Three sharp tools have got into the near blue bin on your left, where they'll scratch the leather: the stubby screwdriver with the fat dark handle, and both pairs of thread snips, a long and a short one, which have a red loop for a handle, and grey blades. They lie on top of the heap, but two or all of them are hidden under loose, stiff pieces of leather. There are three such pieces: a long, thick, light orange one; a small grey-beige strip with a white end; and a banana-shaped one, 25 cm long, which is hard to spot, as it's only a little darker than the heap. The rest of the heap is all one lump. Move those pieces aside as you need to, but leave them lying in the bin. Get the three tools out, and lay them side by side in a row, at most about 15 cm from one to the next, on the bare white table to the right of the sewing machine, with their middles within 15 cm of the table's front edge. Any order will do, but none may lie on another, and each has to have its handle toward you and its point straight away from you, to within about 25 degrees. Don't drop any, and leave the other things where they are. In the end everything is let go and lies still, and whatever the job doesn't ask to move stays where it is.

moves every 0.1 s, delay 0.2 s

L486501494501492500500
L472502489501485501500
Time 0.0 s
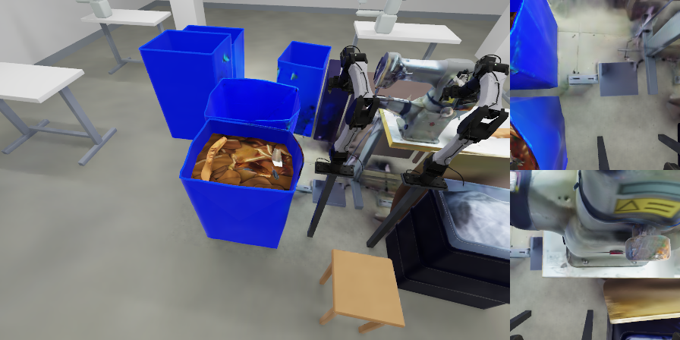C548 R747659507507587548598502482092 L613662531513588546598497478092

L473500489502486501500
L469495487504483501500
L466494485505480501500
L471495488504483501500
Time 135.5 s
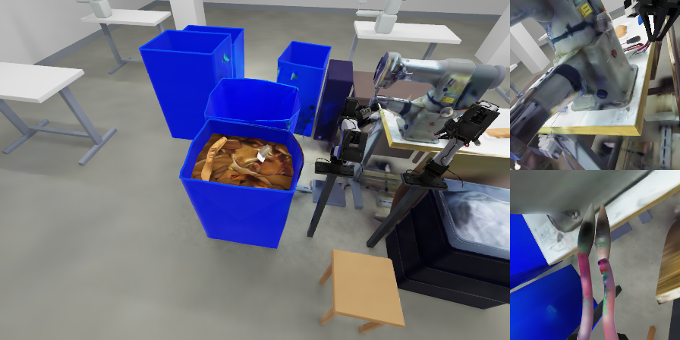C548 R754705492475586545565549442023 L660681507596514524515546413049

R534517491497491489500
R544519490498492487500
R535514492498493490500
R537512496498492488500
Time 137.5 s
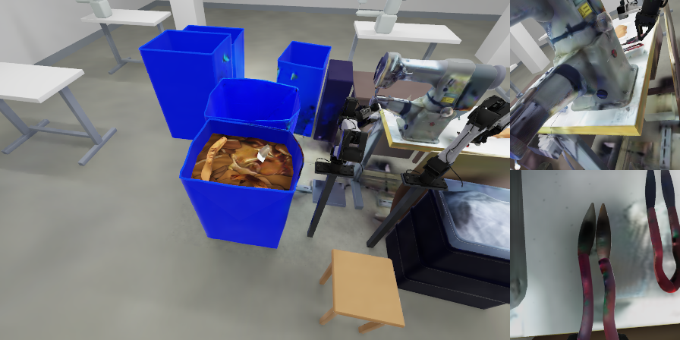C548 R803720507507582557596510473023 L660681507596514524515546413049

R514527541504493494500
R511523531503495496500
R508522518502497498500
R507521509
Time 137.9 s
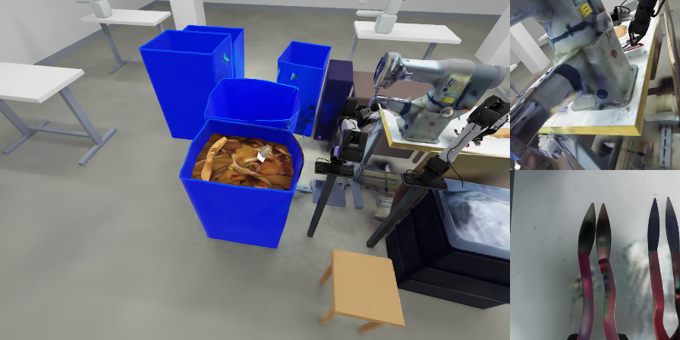C548 R806725516508580560598505480023 L660681507596514524515546413049

R505524506
R502527504
R499525502
R496524500
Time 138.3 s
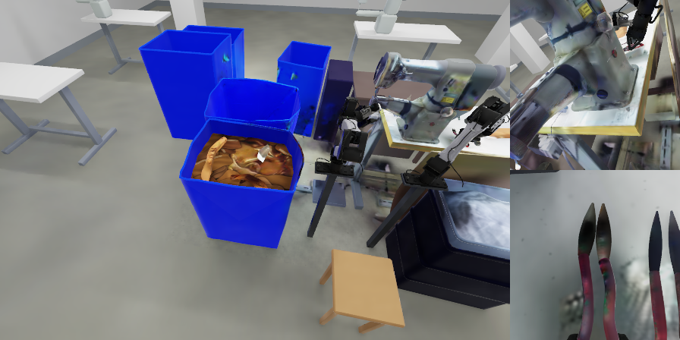C548 R809728518510578562598503480023 L660681507596514524515546413049

R494523499498499503500
R493524498498499503500
R492525497497499504520
R491525497497500505520
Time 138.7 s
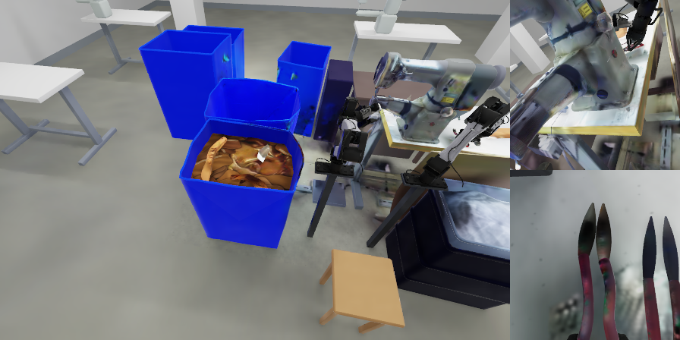C548 R810728519512577563598501480023 L660681507596514524515546413049

R491524497497500505513
R490524496496499505500
R490524496496499506500
R489524496496499506500
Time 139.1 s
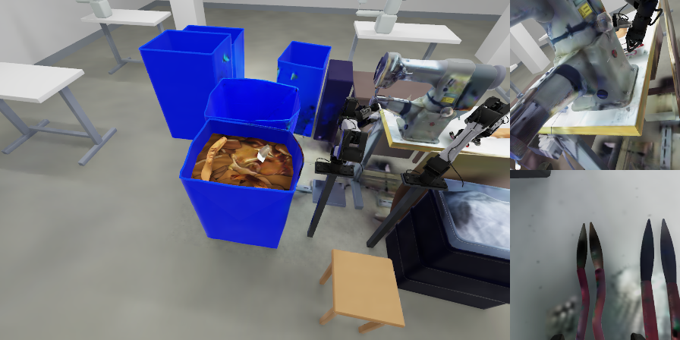C548 R810728519513576564598500480042 L660681507596514524515546413049

R490511494497500505500
R491493493498500503500
R498474488
R502460482
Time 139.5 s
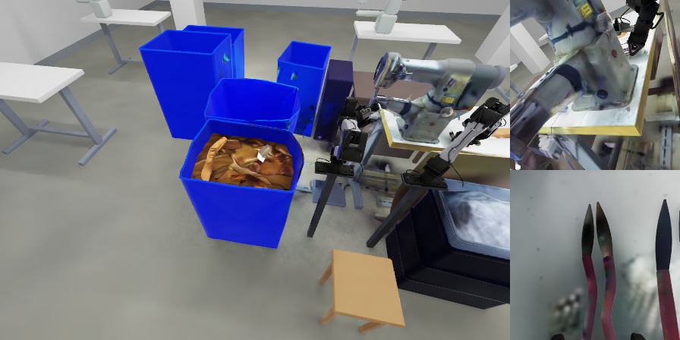C548 R808733518509578562598504480042 L660681507596514524515546413049

R506448479
R510447482501499497500
R512452482501499496517
R509461482501499498517
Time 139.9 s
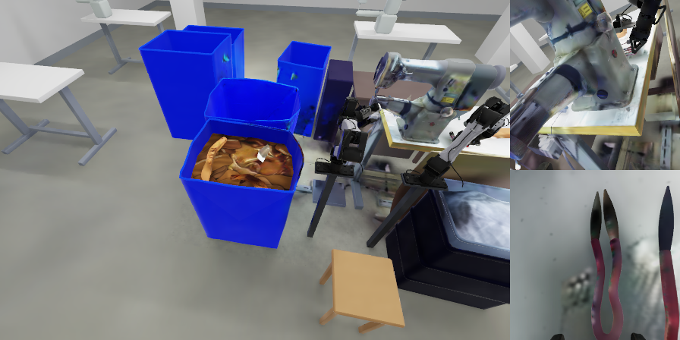C548 R808726514507579560598506480042 L660681507596514524515546413049

R507466481500499499510
R508466483
R507465487501499497500
R506467489502498496500
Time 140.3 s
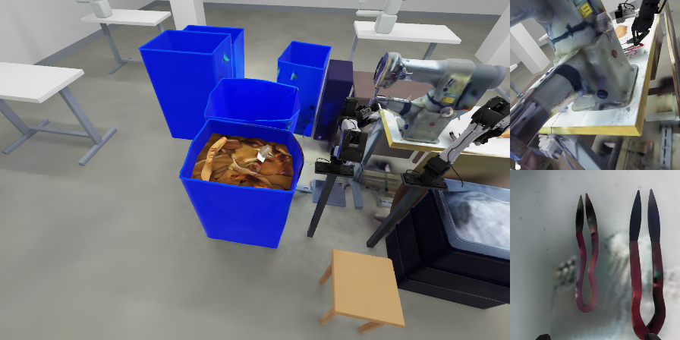C548 R811722509506580560598507480059 L660681507596514524516546413049

R506468490502499496500
R506468490502499496500
R507467491502499496500
R507466491502499495500
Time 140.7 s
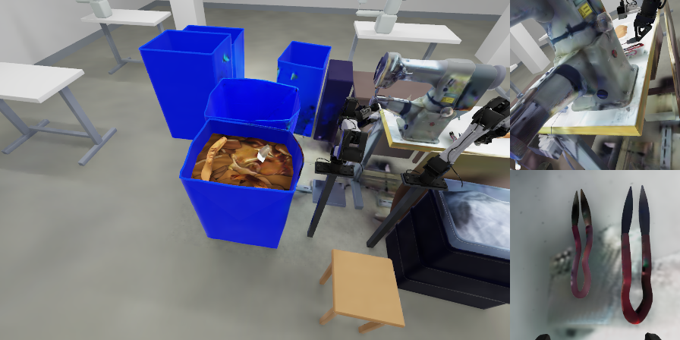C548 R811720506505580560598508480059 L660681507596514524516546413049

R506468493502499495500
R504471494502500496500
R504473496502500496500
R504473497502500496500
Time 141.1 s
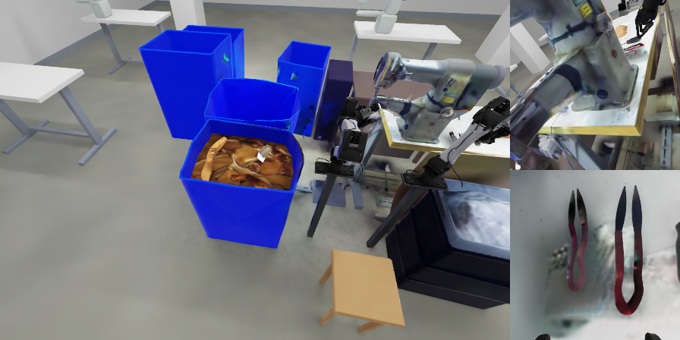C548 R812719505505580560598508481059 L660681507596514524516546413049

R505473497502500496500
R505473497502500495500
R505476498502500496500
R502485499
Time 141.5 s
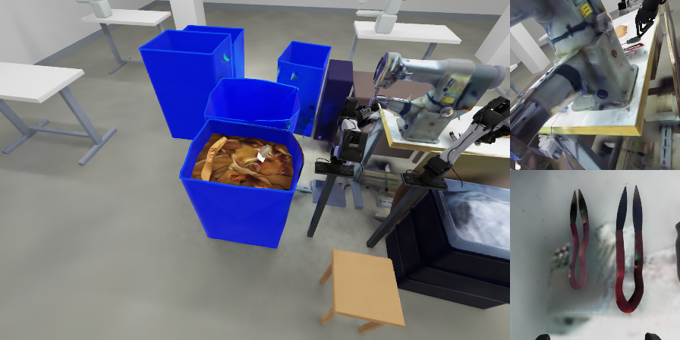C548 R813716504506579560598507481059 L660681507596514524516546413049

R500496500
R498504499
R498504499
R499504499
